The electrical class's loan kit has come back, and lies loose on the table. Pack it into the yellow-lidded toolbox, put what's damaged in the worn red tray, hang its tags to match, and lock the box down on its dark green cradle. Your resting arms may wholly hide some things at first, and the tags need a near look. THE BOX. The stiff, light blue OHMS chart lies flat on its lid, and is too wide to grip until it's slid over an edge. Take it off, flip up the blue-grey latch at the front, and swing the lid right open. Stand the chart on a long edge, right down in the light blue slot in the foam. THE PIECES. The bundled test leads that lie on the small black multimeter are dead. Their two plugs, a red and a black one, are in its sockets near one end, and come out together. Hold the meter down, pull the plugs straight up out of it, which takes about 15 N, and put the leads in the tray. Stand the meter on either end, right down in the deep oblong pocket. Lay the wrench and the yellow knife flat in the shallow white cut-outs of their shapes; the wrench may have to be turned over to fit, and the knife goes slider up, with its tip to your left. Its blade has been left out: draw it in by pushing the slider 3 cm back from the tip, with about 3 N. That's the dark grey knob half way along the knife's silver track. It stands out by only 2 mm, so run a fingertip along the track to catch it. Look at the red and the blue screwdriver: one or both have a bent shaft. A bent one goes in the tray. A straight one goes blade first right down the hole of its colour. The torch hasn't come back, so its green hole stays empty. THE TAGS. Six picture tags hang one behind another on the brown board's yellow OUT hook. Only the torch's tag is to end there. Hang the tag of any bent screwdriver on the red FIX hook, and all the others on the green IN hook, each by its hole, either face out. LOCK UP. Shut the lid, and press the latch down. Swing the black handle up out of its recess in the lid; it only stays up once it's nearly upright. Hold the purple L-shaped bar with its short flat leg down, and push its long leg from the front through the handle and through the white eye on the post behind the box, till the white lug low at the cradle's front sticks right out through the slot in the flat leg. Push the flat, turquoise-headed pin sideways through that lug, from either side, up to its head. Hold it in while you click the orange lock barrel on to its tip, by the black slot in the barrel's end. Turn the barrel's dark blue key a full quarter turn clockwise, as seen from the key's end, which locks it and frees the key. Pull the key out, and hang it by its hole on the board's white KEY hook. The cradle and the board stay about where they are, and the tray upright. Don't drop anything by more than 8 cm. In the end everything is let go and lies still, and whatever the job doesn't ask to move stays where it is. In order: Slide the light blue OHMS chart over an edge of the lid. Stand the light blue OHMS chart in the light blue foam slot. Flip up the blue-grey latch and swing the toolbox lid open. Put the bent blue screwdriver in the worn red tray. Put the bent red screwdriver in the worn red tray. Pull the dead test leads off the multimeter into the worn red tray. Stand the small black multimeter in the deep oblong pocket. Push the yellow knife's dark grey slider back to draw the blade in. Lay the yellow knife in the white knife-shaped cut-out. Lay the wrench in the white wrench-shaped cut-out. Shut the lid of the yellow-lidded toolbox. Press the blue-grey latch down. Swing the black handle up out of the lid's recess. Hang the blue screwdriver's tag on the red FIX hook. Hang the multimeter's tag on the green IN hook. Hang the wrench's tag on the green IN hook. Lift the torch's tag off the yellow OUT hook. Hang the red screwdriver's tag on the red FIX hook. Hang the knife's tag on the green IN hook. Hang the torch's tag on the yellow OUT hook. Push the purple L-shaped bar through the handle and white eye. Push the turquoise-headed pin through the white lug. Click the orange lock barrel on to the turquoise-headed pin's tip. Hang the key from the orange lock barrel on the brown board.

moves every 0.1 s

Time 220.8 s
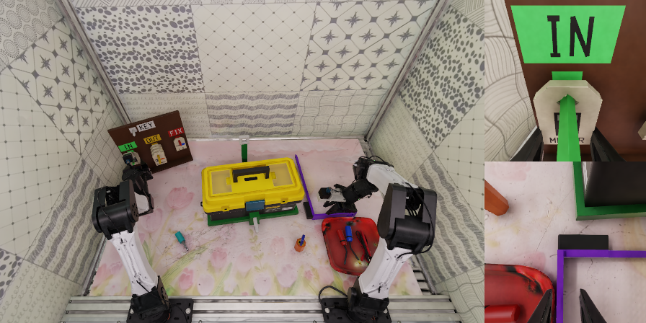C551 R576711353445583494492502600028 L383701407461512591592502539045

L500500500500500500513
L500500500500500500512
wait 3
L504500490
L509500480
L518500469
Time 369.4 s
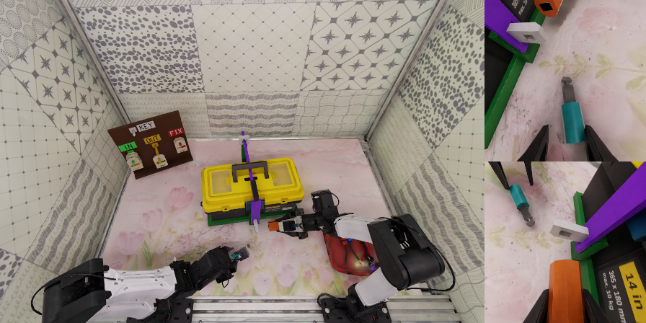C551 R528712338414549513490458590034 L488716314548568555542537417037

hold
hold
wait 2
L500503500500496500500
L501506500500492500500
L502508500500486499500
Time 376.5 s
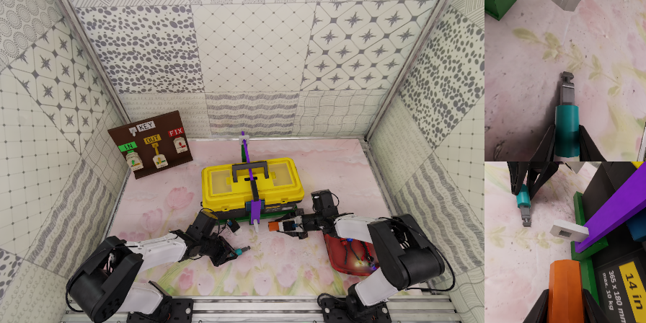C551 R528712338414549513490458590034 L488721315565576502548461421023

hold
L500499501500500500514
L500498501500500500512
L500497501506500501514
L501495505513500501500
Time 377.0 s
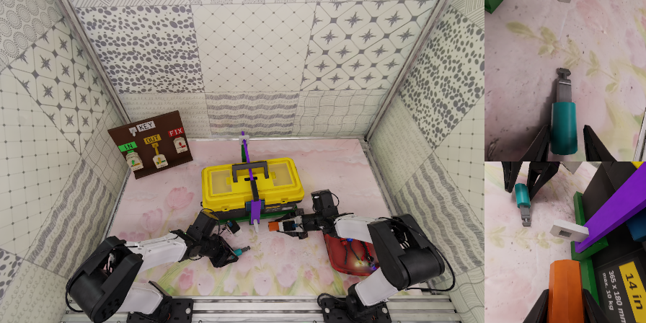C551 R528712338414549513490458590034 L488721313564577500547461421036

L501494505520501503500
L500493508525500503500
L501491512528500503500
L502488516531499502500
L503486519532499501500
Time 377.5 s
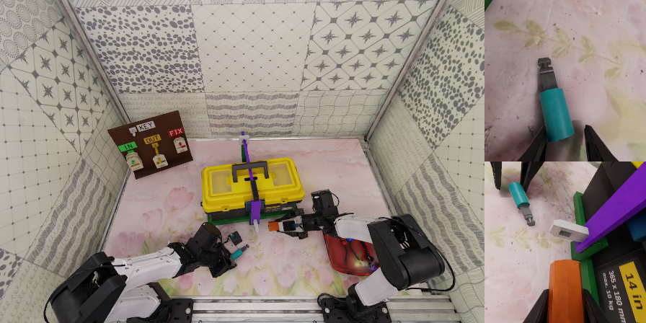C551 R528712338414549513490458590034 L487722309558581514543484411037

L504483521533499500500
L506480523534499498500
L508477523535499497500
L509475524533499496500
L509475523530498496500
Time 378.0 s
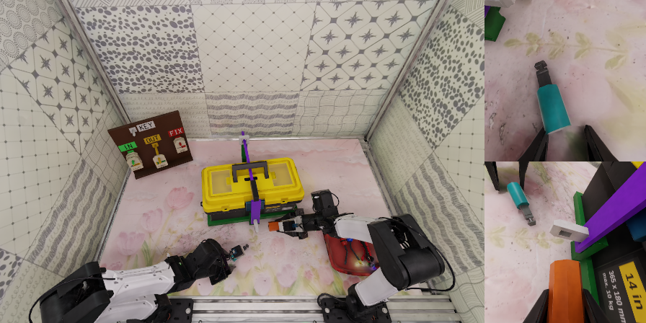C551 R528712338414549513490458590034 L486722309554577534536515408037

L508476523523496494500
L507478521517495493500
L507479519512495492500
L508479516510496491500
L509479515508497491500
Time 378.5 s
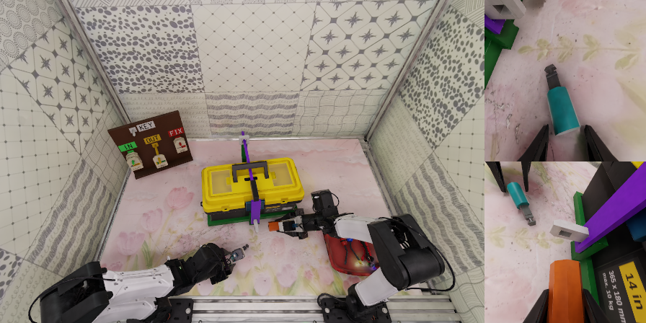C551 R528712338414549513490458590034 L485722311552574542536526410037

L510480514508497491500
L510480512507498491500
L510483510505498492500
L508487507504499494500
L505492505502499496500
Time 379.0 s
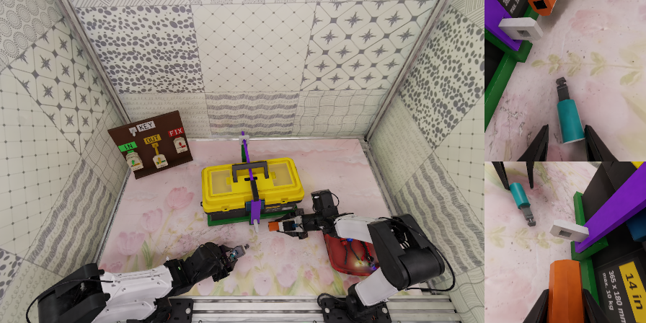C551 R528712338414549513490458590034 L488717314556568547539529413037

L503496503
L501498501
hold
hold
hold
L501501499499495500505
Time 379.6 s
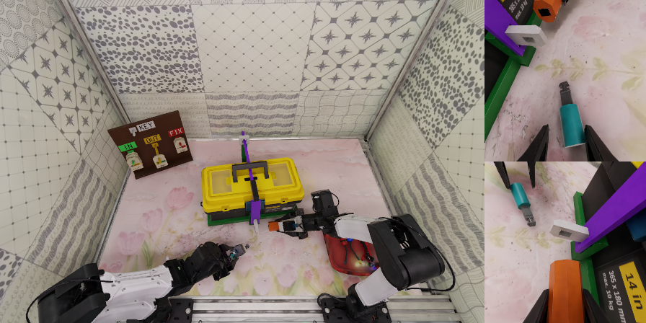C551 R528712338414549513490458590034 L488717315557566549540529413038

L501501499499491500505
L501502500499484500500
L502502502499479499500
L501500505500477499500
L500497507501477498500
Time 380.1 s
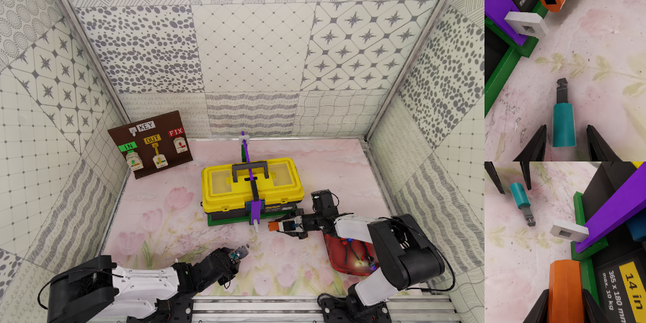C551 R528712338414549513490458590034 L489718313548568556553529420041

L498499508501482498500
L496504507500488499500
L496508505500492500500
L499505503501496499500
L500506501
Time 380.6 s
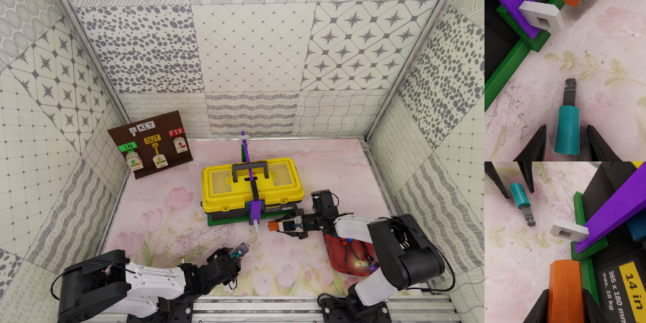C551 R528712338414549513490458590034 L489720314542567561562528427041

L499507501
L498510500
L497508500
L498504500
L497503499
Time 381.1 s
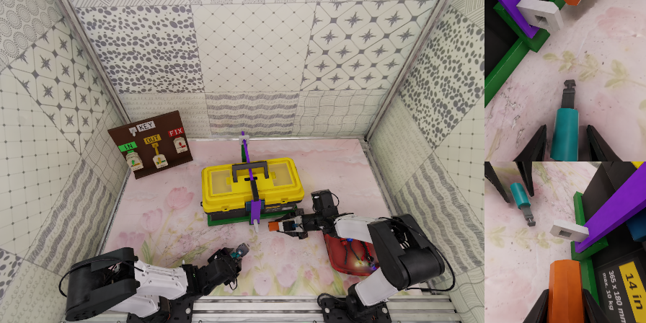C551 R528712338414549513490458590034 L490721315543566562562528427041

L497504499
L496505499
L496505499
L496504499
L497503499
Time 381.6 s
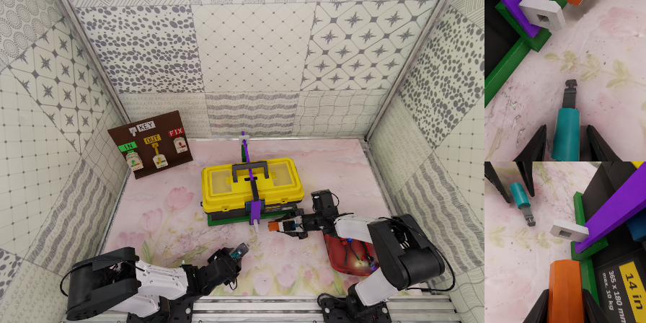C551 R528712338414549513490458590034 L490721315543565563563528428041

L497503499
L498503499
L498503498
L498503498
L498503498
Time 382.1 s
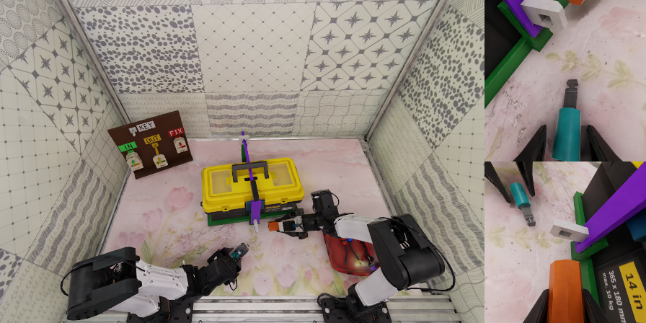C551 R528712338414549513490458590034 L490721315542565563564528428041

L498503499
L498503498
L498503498
L498503499
L498503499
L498503499
L498503499
L498503499
L498503498
L499503498
L499503498
L498503499
L498502499499500502460
L499502499499500502460
L500500500500500501477
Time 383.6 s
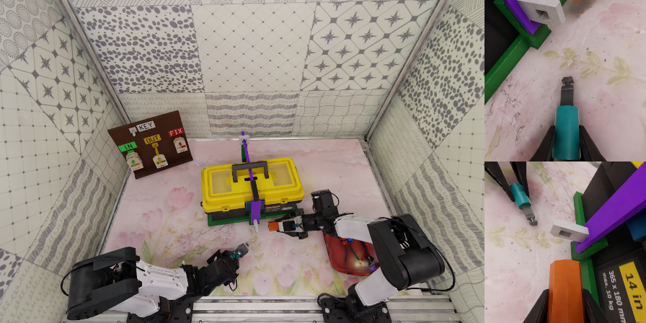C551 R528712338414549513490458590034 L489722314542566562563528428023

L501499501500500500477
L500499501500499500478
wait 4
L500488500
L500477500500500500490
L499475495501507497490
L502475492503513492490
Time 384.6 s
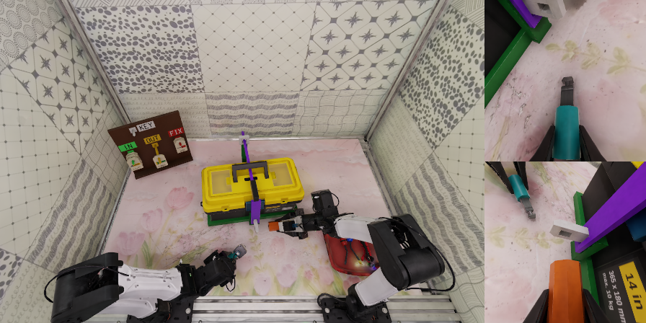C551 R528712338414549513490458590034 L486720312541569560560529425023

L505478492504520488490
L505482494505523488490
L509480506506525486490
L514475515507528485490
L517471529509529483490
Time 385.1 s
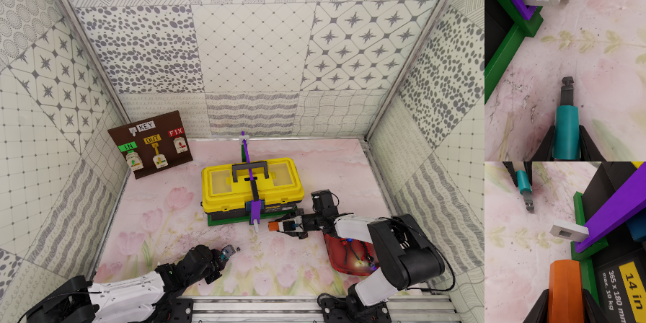C551 R528712338414549513490458590034 L479721314554569548547523415023

L523466534512531481490
L527463534514530482490
L529460533516528482490
L524462529516524485490
L522462529517520485490
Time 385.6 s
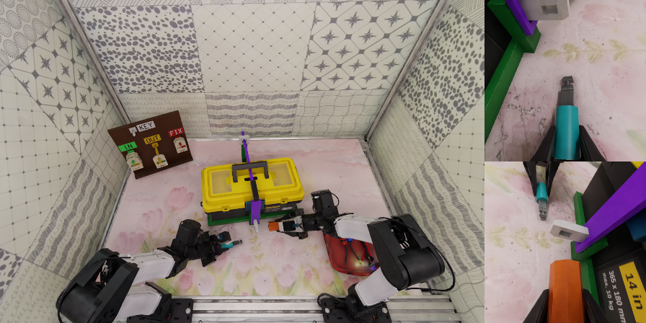C551 R528712338414549513490458590034 L481721324570565531528514405023

L520462529518516487490
L517466526516514488490
L515469522515511490490
L516471519514508491490
L517473515513506492490
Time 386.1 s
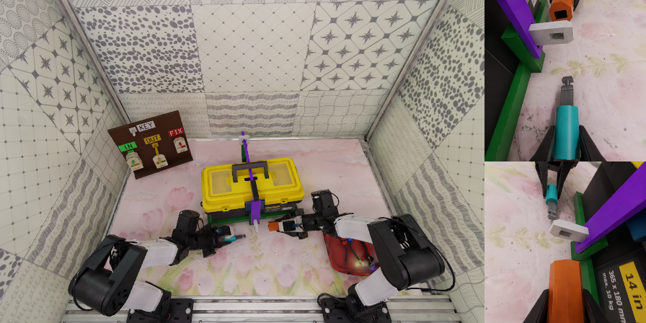C551 R528712338414549513490458590034 L483719328576559525519516403023

L518475515512504493490
L520474517513503493490
L519473519513503492490
L515473520513501492490
L511473521512500493490
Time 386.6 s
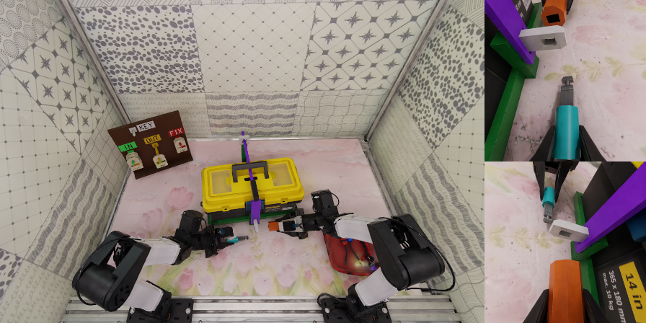C551 R528712338414549513490458590034 L485719327577559523516517403023

L511473520512500493490
L511474519512500493490
L510474519512500493490
L509476517511500494490
L507481513509500495490
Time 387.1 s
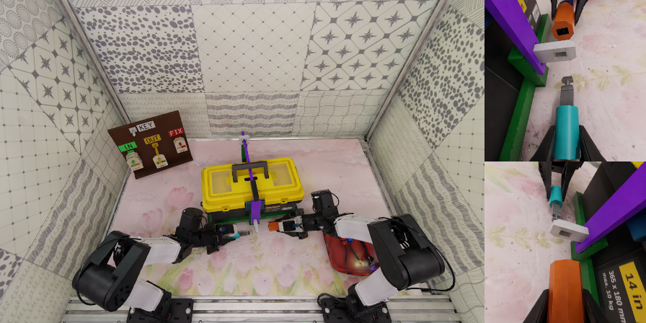C551 R528712338414549513490458590034 L487715331579555527517522404023

L505486508507500496490
L503491504504500497490
L502495502
hold
hold
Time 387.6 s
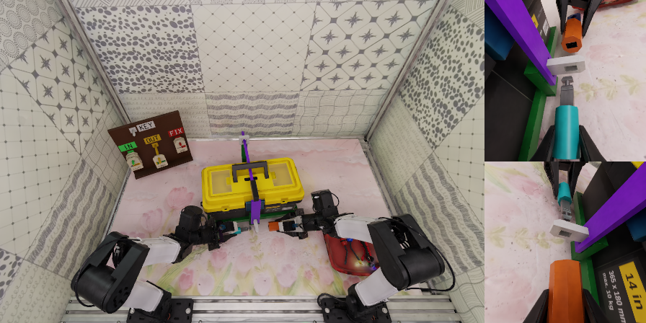C551 R528712338414549513490458590034 L488712333581551530518526405023

L500501498
L500501498
L500501498
L499502498
L499502498
L499502498
L499502499
L499502499
L499502499
L499502499
L499502499
L499502499
L499502499
L502502499
L505503498
L508504499
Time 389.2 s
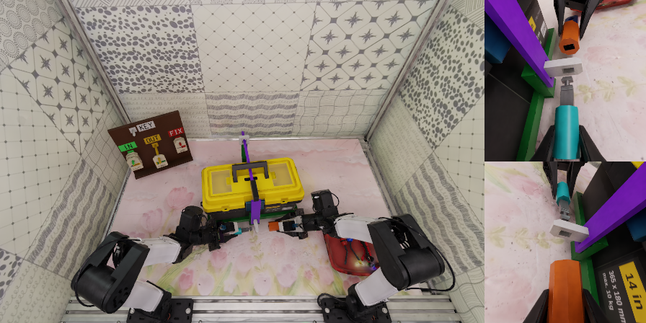C551 R528712338414549513490458590034 L489712332581551528517526405023

L507504500
L503504503
L500503505
L499503506
L499503505
